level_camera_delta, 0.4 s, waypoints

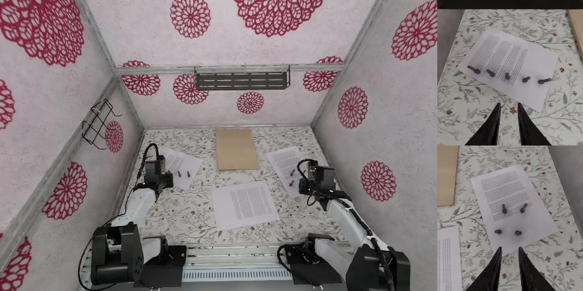R 394 780 405, 7 77 63, 99 0 -11, 27. L -267 780 442, -4 76 65, 100 -1 7, 28. Camera 880, -1 77 63, 100 1 0

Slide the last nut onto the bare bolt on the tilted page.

done
